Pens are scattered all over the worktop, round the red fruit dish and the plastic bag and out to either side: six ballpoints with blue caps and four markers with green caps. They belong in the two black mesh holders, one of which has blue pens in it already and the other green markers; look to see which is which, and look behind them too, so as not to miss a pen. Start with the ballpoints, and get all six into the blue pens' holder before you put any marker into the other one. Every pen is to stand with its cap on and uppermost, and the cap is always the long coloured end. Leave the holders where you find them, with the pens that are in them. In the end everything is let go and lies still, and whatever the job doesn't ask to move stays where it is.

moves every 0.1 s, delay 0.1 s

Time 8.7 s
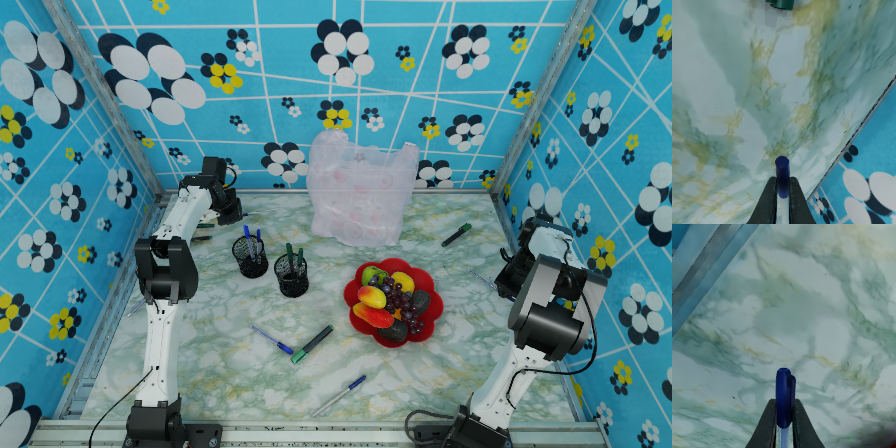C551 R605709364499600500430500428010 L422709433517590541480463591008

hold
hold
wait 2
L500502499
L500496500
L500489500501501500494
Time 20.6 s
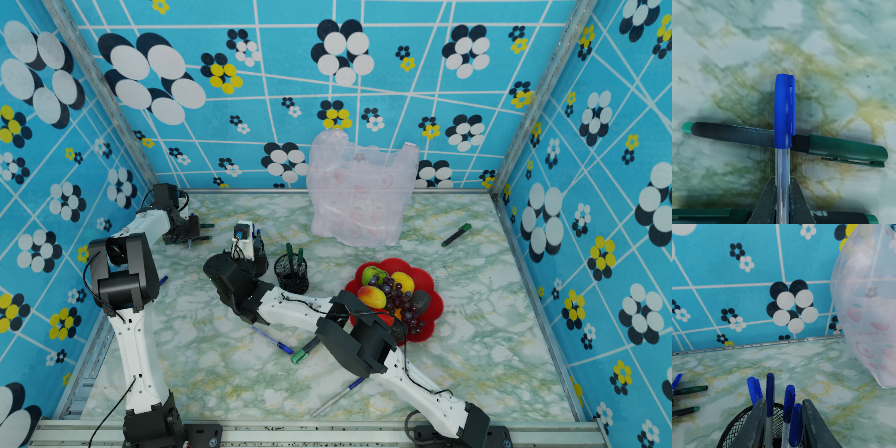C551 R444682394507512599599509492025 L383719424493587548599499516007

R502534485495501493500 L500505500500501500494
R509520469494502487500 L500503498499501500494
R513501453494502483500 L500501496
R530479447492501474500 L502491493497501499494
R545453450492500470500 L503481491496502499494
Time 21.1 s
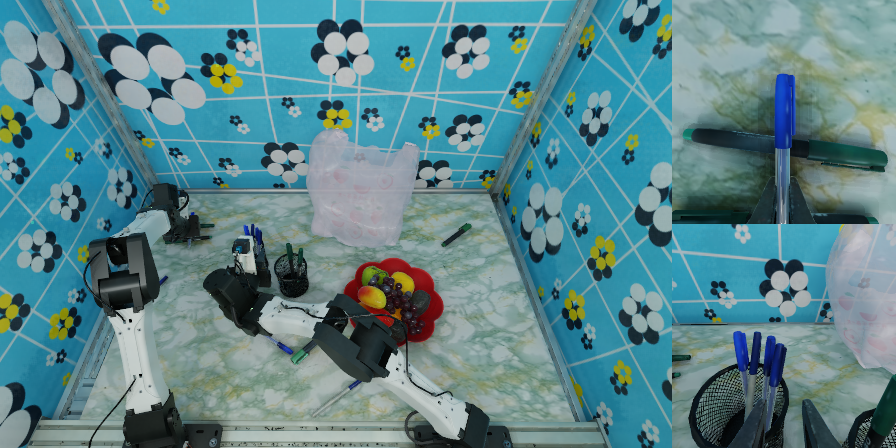C551 R446690386509517598599494492025 L383719425493587549599500515007

R563447463489498468500 L505462487496507499494
R572457472486496466500 L508444484498513500494
R579482479479492468500 L511441471501523500494
R580503483472488470500 L512439461506532500494
R582514484467486478500 L512451449507535500494
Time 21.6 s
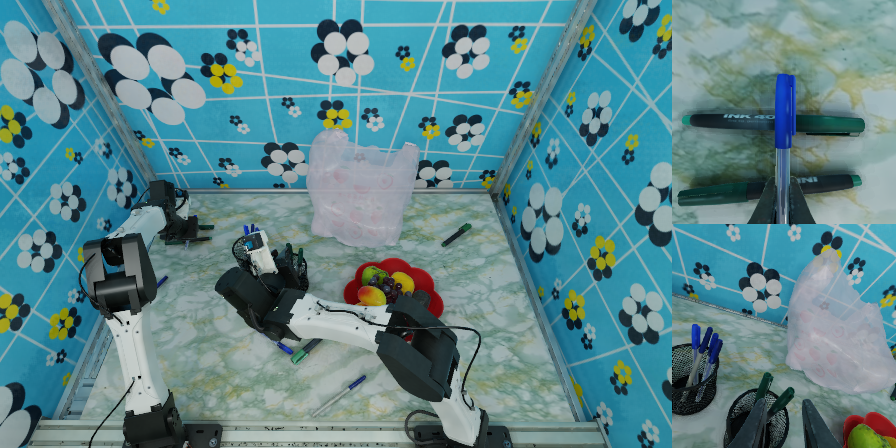C551 R469667372510527596593464501025 L385714418499590543600500501007

R582515482465485486500 L512466444507536499494
R581512478466486496500 L514479444509534500494
R580510475468488502500 L515484445511533500494
R578509474472491508500 L514488450511528499494
R576510473474493511500 L512490457512524499494
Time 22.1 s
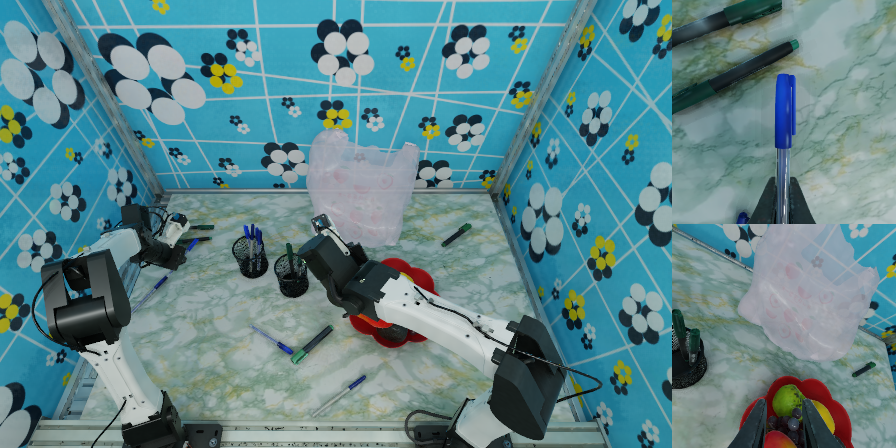C551 R505662368502557582590464522025 L388711392517590539593498464007

R573512472478497513500 L509492470510516499494
R570513472481499515500 L508493476507510498494
R566516472485503515500 L505487492507506498494
R564517474487506515500 L504482500507504498494
R557517476490508513500 L503480504507502498494
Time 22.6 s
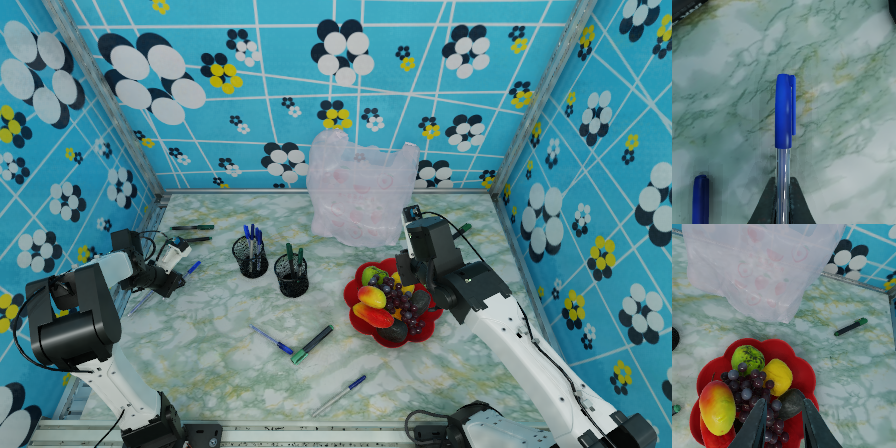C551 R542659361497568573598487516025 L390715378524589538587498450007

R552517479493510511500 L504480504506502498494
R537516483495508508500 L504481503505501498494
R526515487496506505500 L504481503505501498494
R510513493496501503500 L503483502504501498494
R500513496495498502500 L502490500
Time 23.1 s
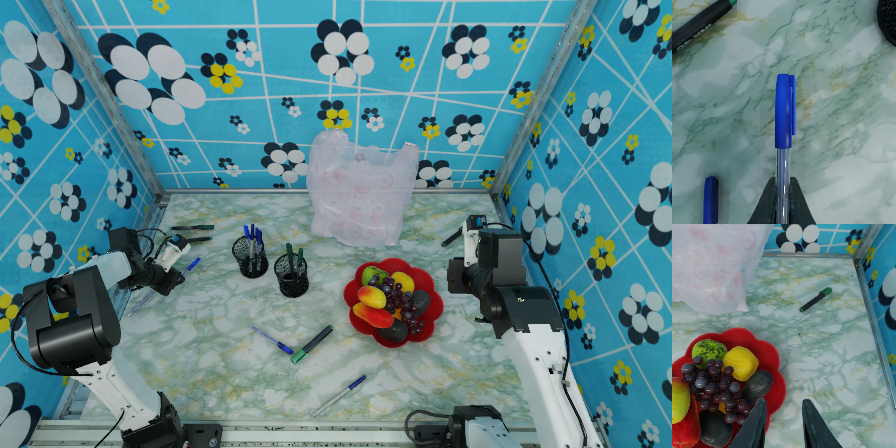C551 R563659355504569572600498497025 L390712380525587542586500449007

R496513498495497502500 L502498498
R496513498495497502500
R496512499496498502500
R497512499496498501500
R497511499496498501500
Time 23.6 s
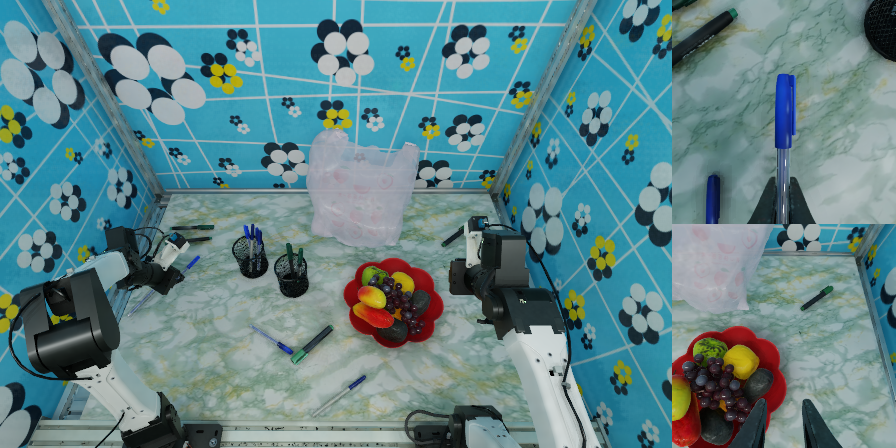C551 R563660355502570571600499498025 L391710379527587542586499449007

R498509499497499501500
R499505499
R500502500
hold
hold
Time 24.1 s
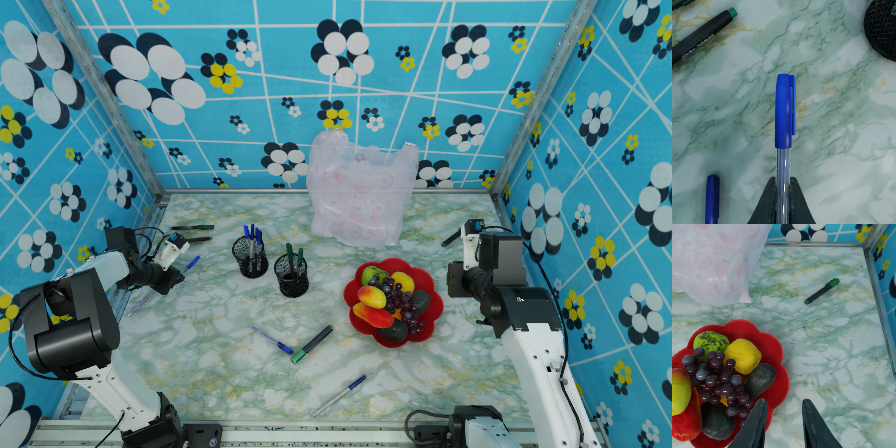C551 R563663354500572569600500499025 L391710379527587542586499449007

hold
L498508504502500501494
L497516507503500501494
L498522505
L500529500499500500494
L502529496497499499494
L502524496497499499494
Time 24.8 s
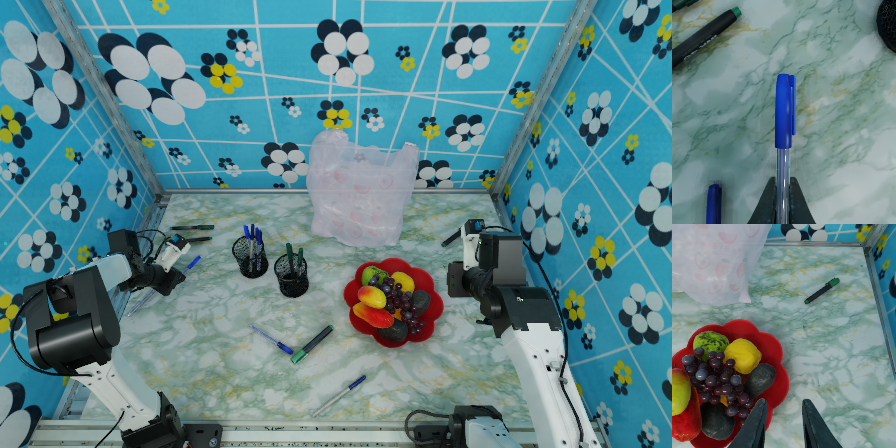C551 R563663354501572569600500499025 L390714381526586545586501448007

L501518496498499499520
L501514495498499499520
L502514494497500499515
L504515492495500498500
L504508485492500497500
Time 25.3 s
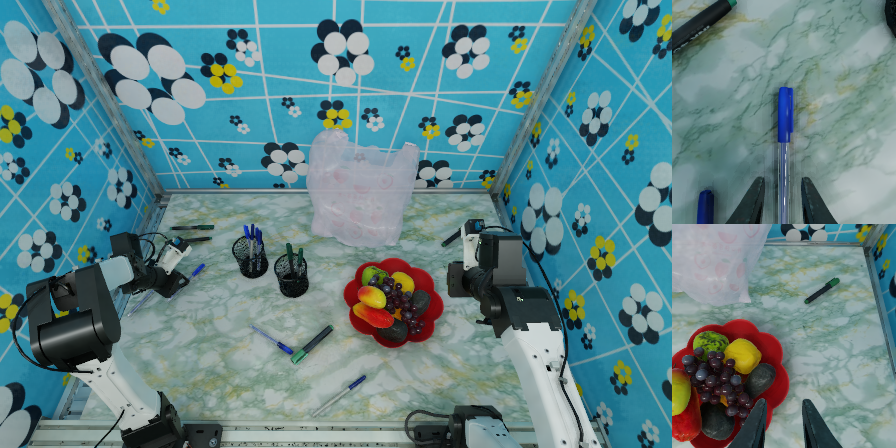C551 R563663354501572569600500499025 L390716381526586545586501448025

L505502477490500497500
L502484472484498498500
L497465471482496501500
L495460485475495508500
L497469493468495514500
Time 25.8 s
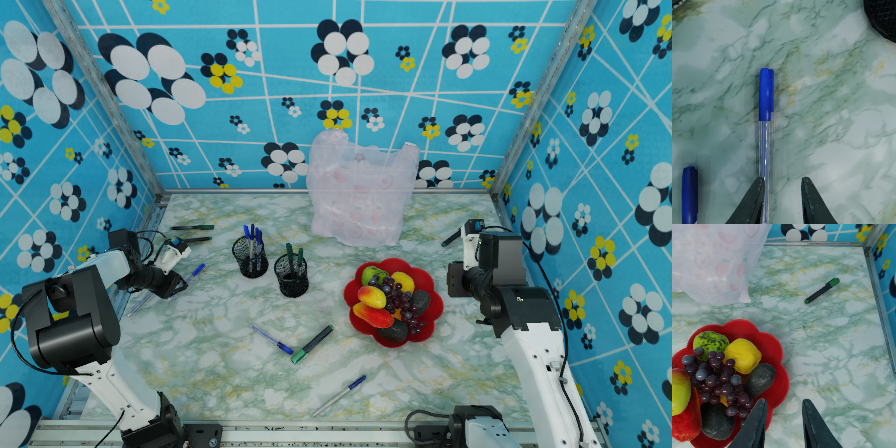C551 R563663354501572569600500499025 L390711376527590534586493450025

L503489501464496518505
L510509501460497520505
L509527498462498521500
L506531501468498522500
L503530500477499517500
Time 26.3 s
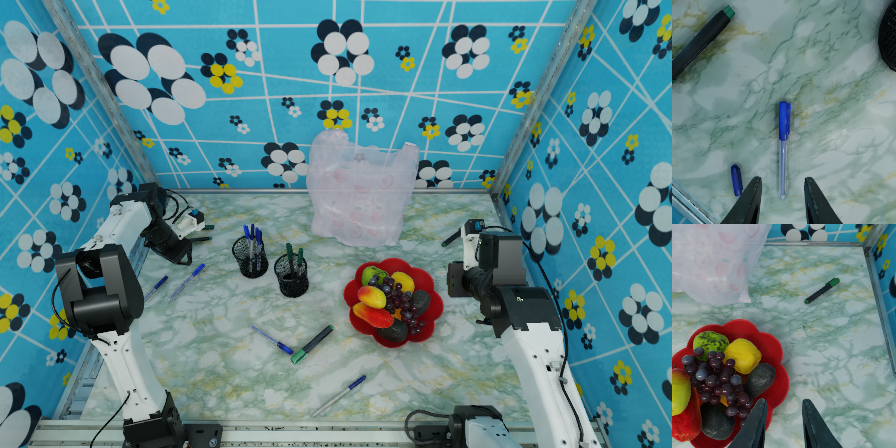C551 R563663354501572569600500499025 L394704388507600507586498449029

L502527501484499512500
L498519494489498508500
L496512492491498506500
L495509489493498504500
L495509490493498504500
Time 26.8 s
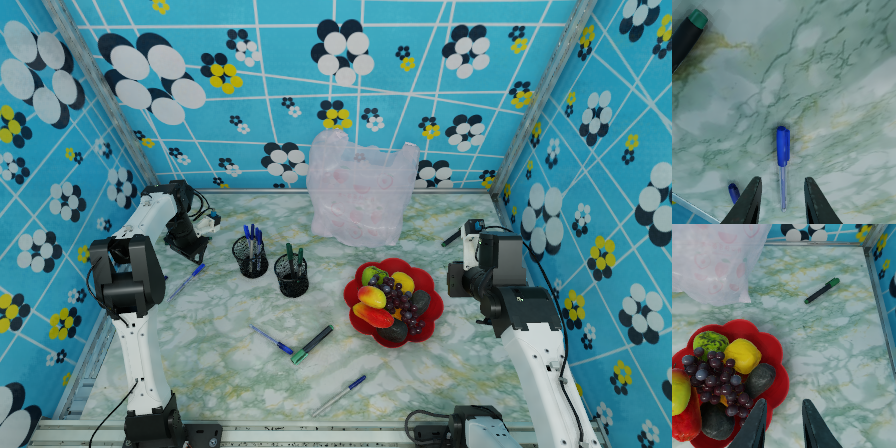C551 R563663354501572569600500499025 L397709392497600496585500447029

L495510490493498503500
L496510490493498503500
L497509492495498503500
L498505494497499502500
L498502497
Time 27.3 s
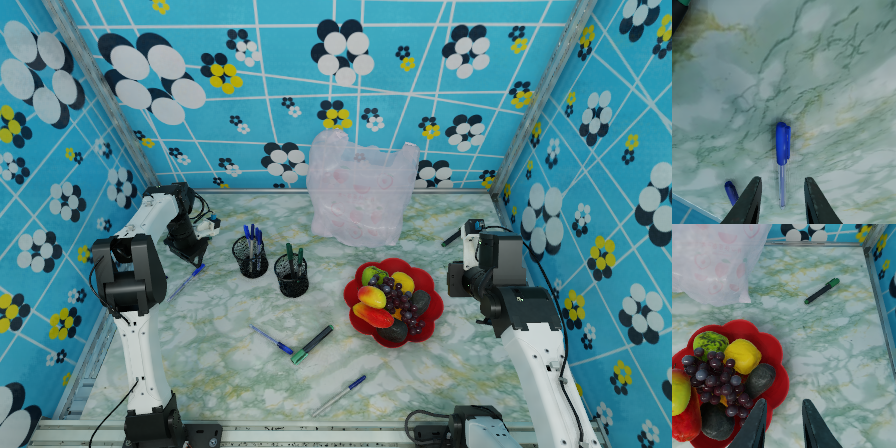C551 R563663354501572569600500499025 L396711390495599491586500449029

L499502497
L501502497
L501501498
L501501498
hold
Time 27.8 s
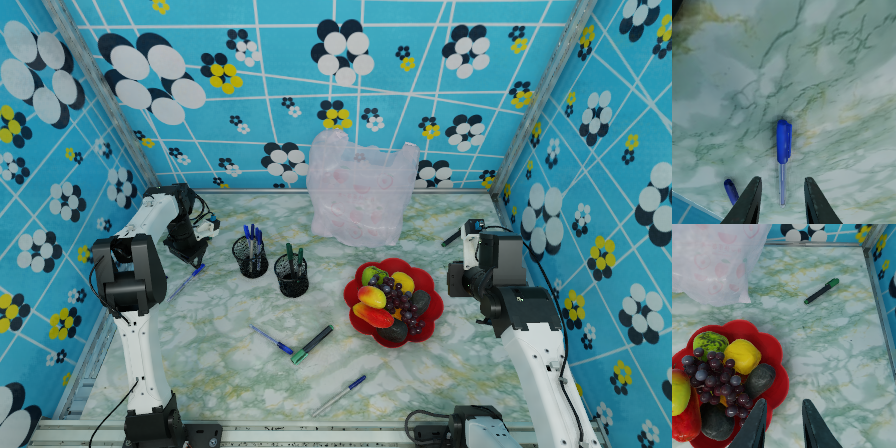C551 R563663354501572569600500499025 L396712390494599490586501449029

hold
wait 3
L500508503
L499517506
L499521505
L499524504
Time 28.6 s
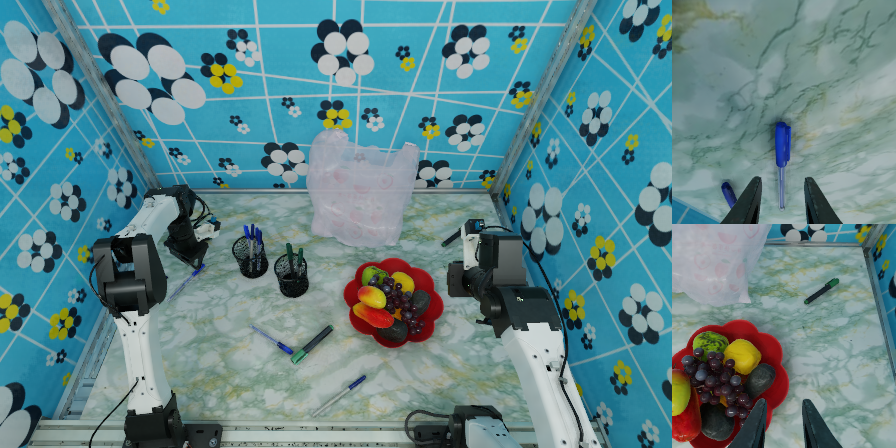C551 R563663354501572569600500499025 L396713390494599490586500449029

L500522502499501500500
L500519504
L500516504
L499514503
L500513501499501499495
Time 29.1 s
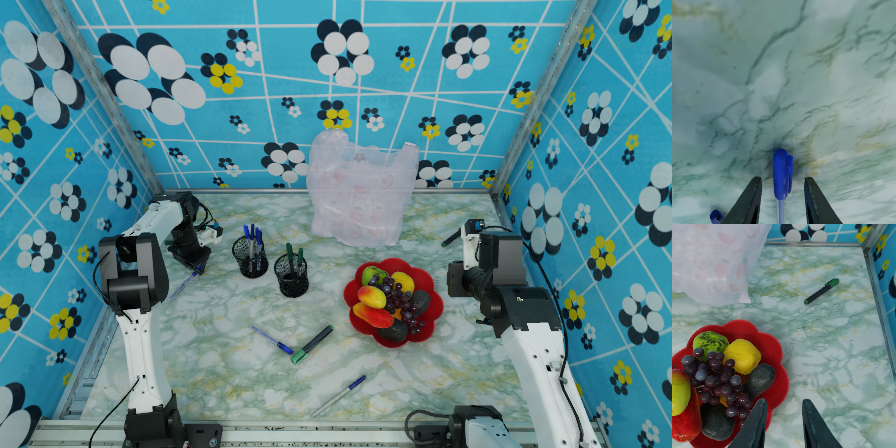C551 R563663354501572569600500499025 L396720389494599489586500449029

L500513501499501499495
L500514499498501499485
L501517498497501499488
L501517498497501499481
L501516498498501500486
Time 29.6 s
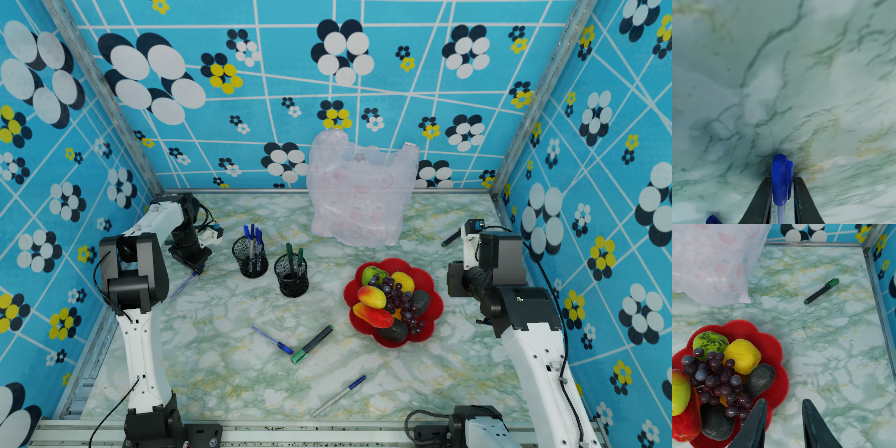C551 R563663354501572569600500499025 L396720389494599489586499449012

L500516498498501500491
L500517498497501500491
L500517498497501499491
L500517498
L500517498
L501513497497501500491
L501509496497501500491
L500495496
L500481495
L503460502503498500491
L506442512511496500491
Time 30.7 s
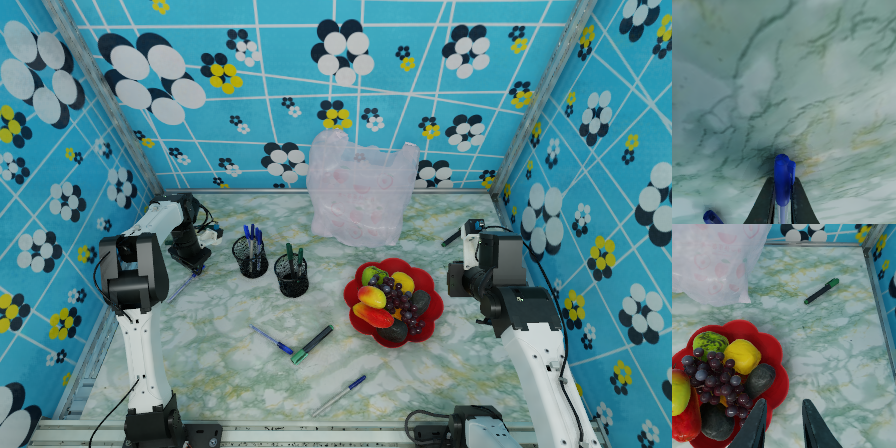C551 R563663354501572569600500499025 L396719388495599487586498449010

L514427520524493499491
L522413526535490497491
L531409527542489494491
L536414528546489491491
L538422526547490488491
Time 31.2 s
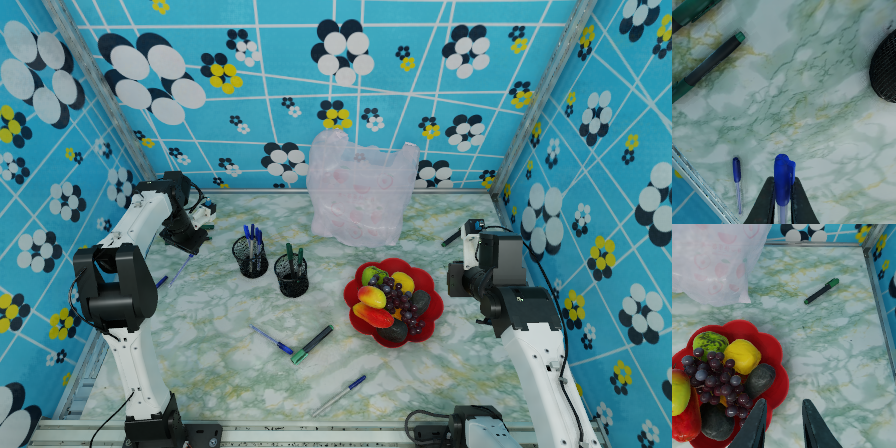C551 R563663354501572569600500499025 L402694391496599514590510458010

L538424527548491486491
L539419528551493483491
L539411528555495480491
L539407526557497478491
L540404524557499476491
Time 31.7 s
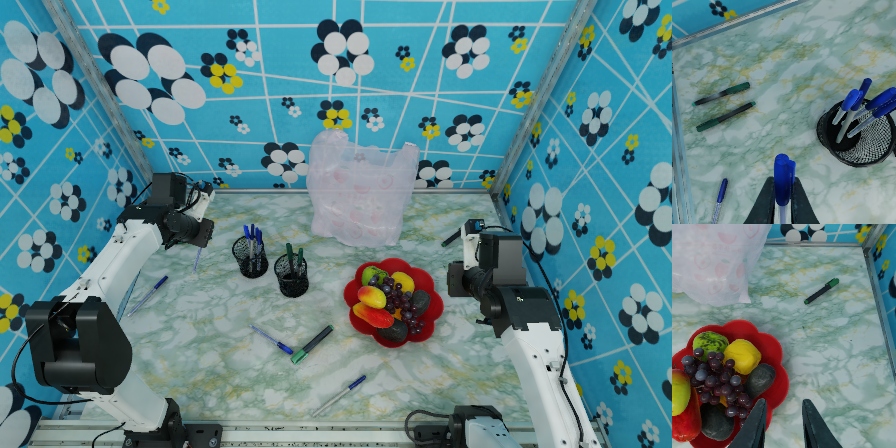C551 R563663354501572569600500499025 L415674392507581559596512473010

L540409523556502476491
L539414520554504476491
L534436520545504480491
L530453520538504483491
L522471520526504489491
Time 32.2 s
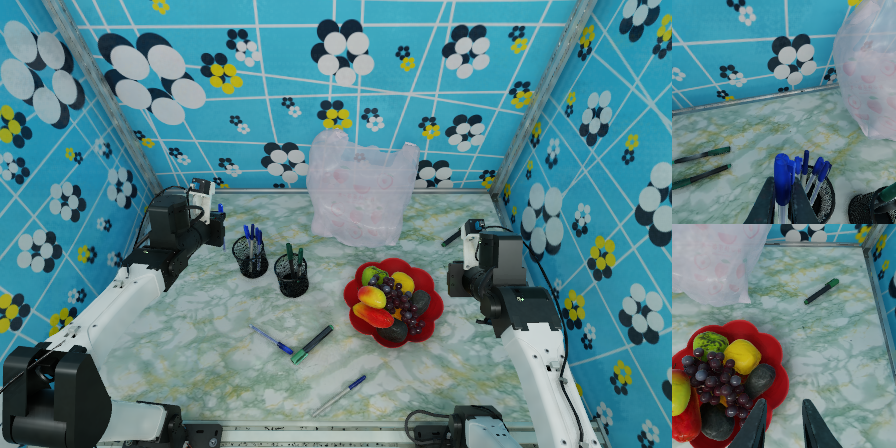C551 R563663354501572569600500499025 L428661394522544587597500476010

L515487519517503494491
L509485516513502496491
L507480511512502497491
L506472508513502498491
L506469507513502498491
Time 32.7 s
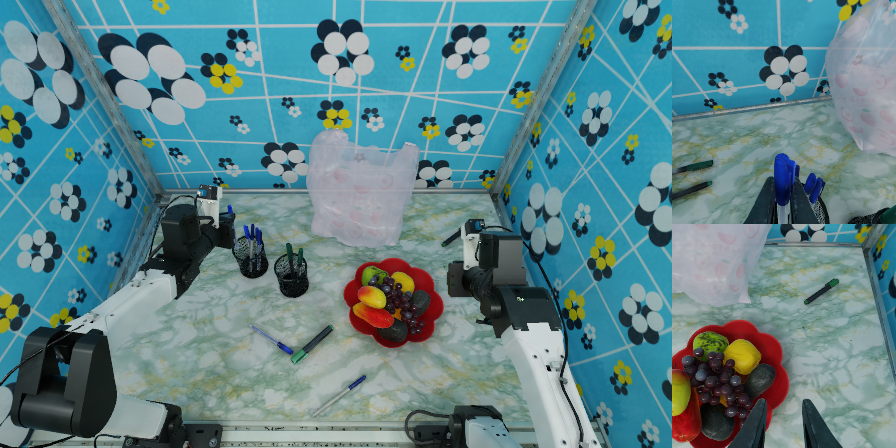C551 R563663354501572569600500499025 L432666398524537590597496475010

L506471507512502498491
L506472506512502498491
L505474506511502498491
L504477505509501499491
L502482503507501499491
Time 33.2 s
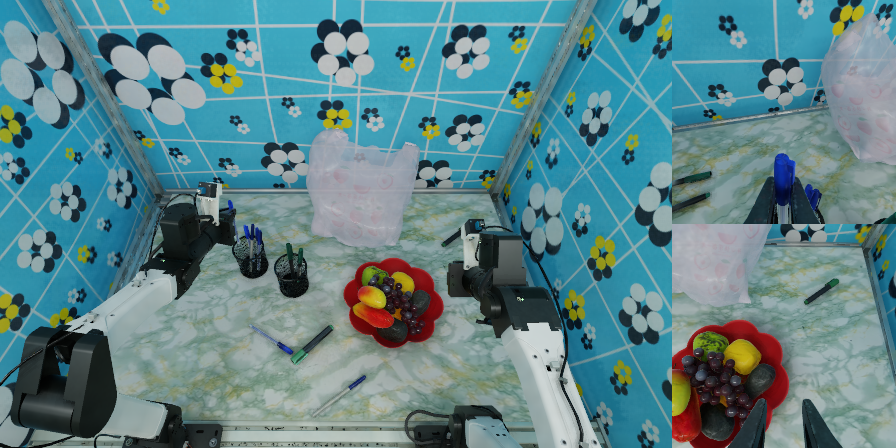C551 R563663354501572569600500499025 L433662399526531591596496474010

L501487502505500499491
L500490502503500500491
L499493501
L499495500
L499495500
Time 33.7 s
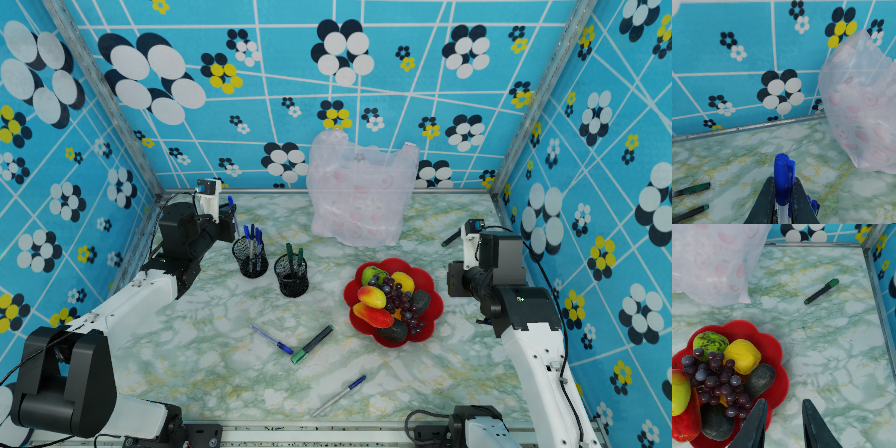C551 R563663354501572569600500499025 L433659399527527592596497473010

L499496500
L499498500
hold
hold
hold
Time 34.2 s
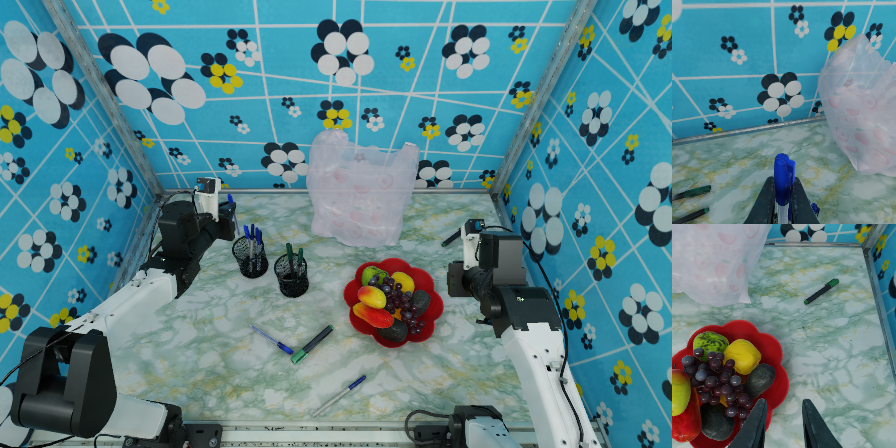C551 R563663354501572569600500499025 L433658400527526593596497473010

L499504500502500500491
L499507501504500499491
L497525501504501499491
L496545501
L495566500499501500491
L493575501496500501491
L492569499496500501491
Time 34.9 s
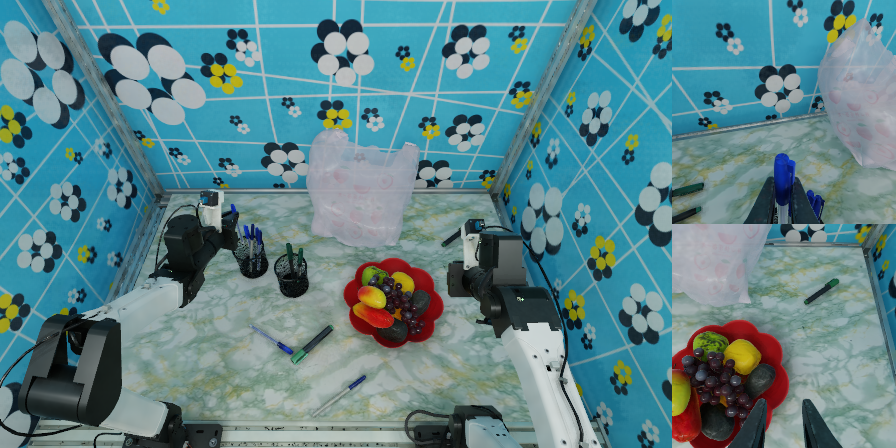C551 R563663354501572569600500499025 L434666399528523593596497472010

L493557498497500501491
L494540498498500501491
L495531497498500501491
L496521497498500501517
L496519496498500501517
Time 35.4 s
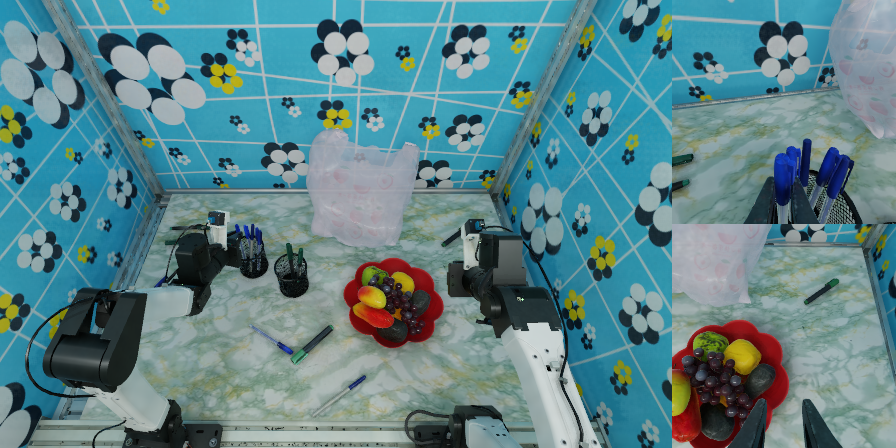C551 R563663354501572569600500499025 L432686399528530591596495473011

L496520495496500501514
L497522494495500501500
L495522488493500502500
L494522482492501502500
L491519466489501506500
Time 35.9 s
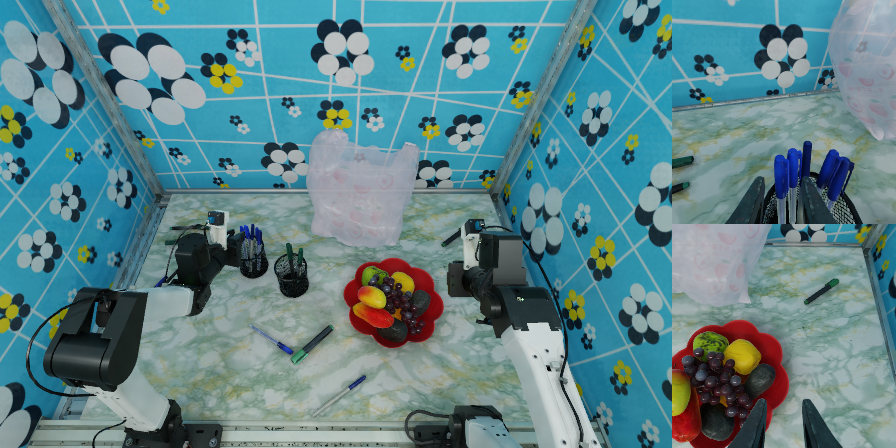C551 R563663354501572569600500499025 L432686399528530591596495472025

L488511454488502509500
L495509442486506519500
L502515436484511529500
L513533435478517537500
L520548435474522542500
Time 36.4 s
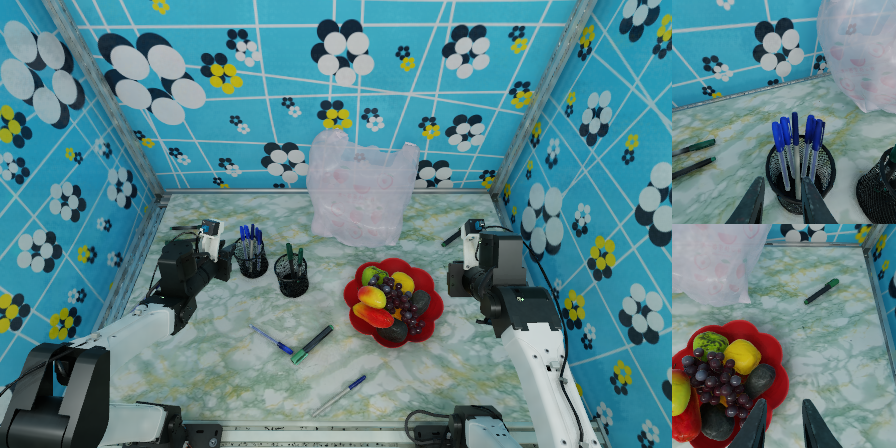C551 R563663354501572569600500499025 L430680386527536589595506469025

L522558439470526544500
L520553443470528544500
L519545446473531543500
L517542446475534543500
L514545446474537543500
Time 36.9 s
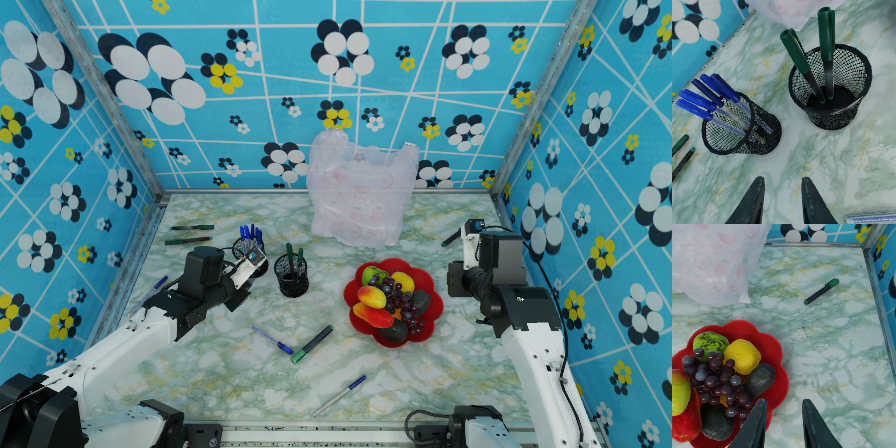C551 R563663354501572569600500499025 L445688365530570565563537432025

L512546446474539543500
L510543446475541542500
L510541446476543540500
L508541447476543539505
L506541449477543538505
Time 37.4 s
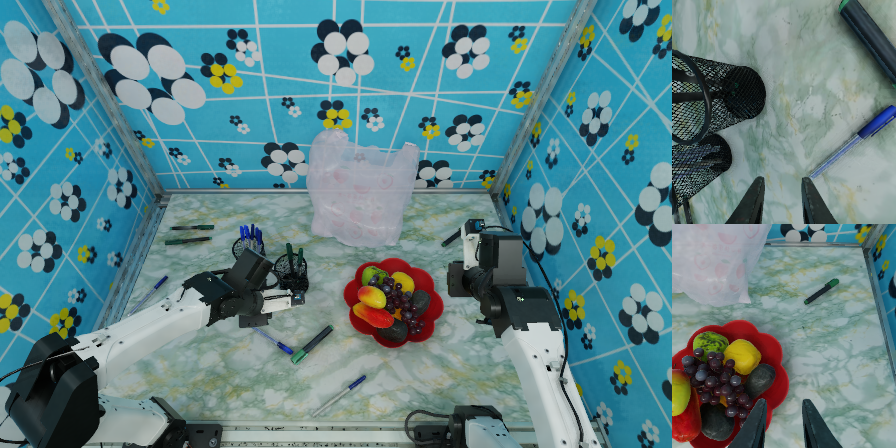C551 R563663354501572569600500499025 L458697349519592534502534406026

L503541453478539535500
L500539456480536532500
L496532465484526525500
L494526473488518519500
L488518481491509514500
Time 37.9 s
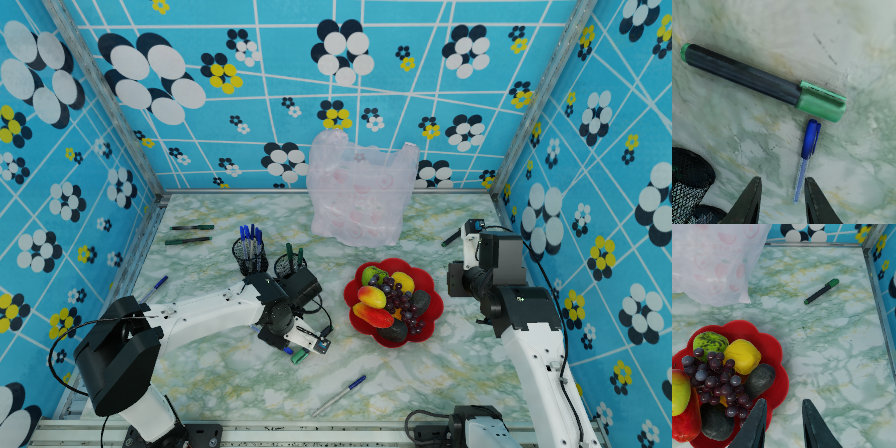C551 R563663354501572569600500499025 L467707337501599514454512412030

L485514486493504512500
L482513487493502511500
L482513487493502511500
L482513487493502511500
L483513487493501511500
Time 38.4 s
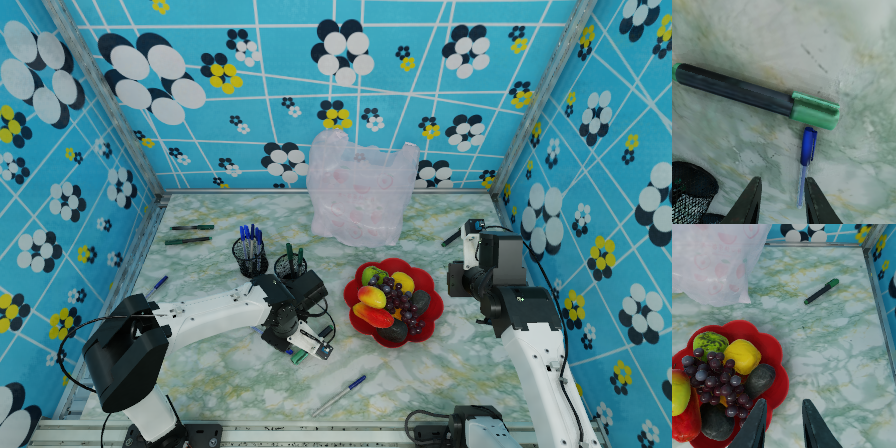C551 R563663354501572569600500499025 L468708336498599512448509415030

L484511489494501509500
L489507492496501506500
L493503495498500504500
L495502496
L497502497
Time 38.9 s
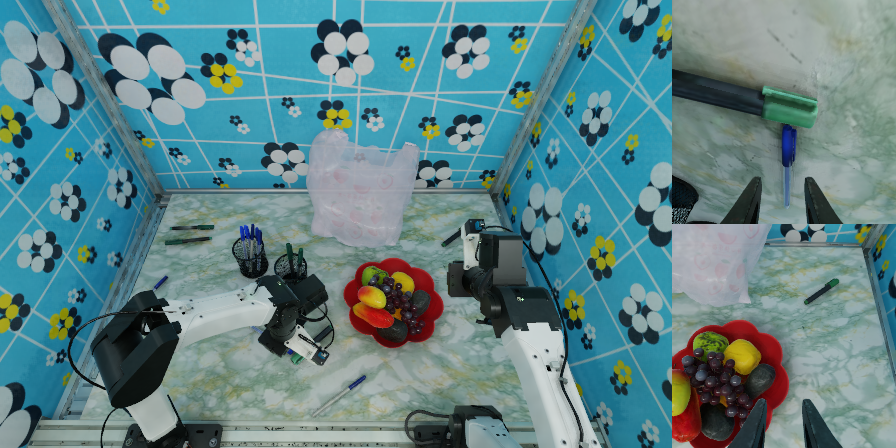C551 R563663354501572569600500499025 L465711333491599507446501416030

L498502498
L499502499
hold
hold
hold
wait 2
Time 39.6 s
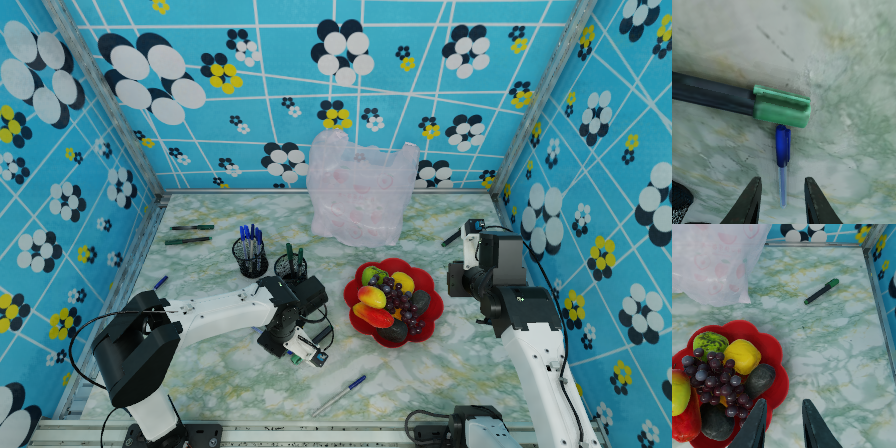C551 R563663354501572569600500499025 L464711333489599506446499416030

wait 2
L502508503501499498500
L504516505502499497500
L502520504501499498500
L502518504
L502513505501499498500
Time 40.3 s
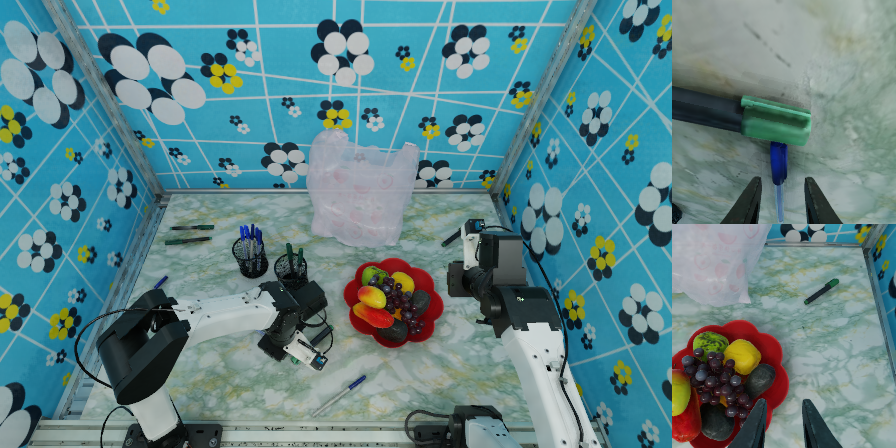C551 R563663354501572569600500499025 L463716332489599506446499416030

L502511504501499499500
L501509504
L500508503500498499500
L499506502499498500494
L498508500499499500494
